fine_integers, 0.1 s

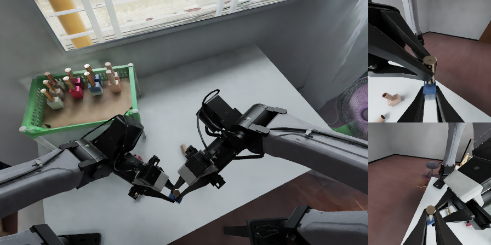R 100 -7 194, -57 76 -31, 80 60 3, 14. L 103 9 142, -51 -81 -29, -85 53 -1, 20. Camera 32 -2 622, 48 -6 -87, -7 -100 3
9991,-722,19417,-8476,-17468,-6494,1405,10268,936,14228,9289,-16894,6952,2033

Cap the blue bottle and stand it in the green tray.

9997,-656,18135,-9060,-17113,-6727,0,10268,927,14589,9678,-16585,7278,0
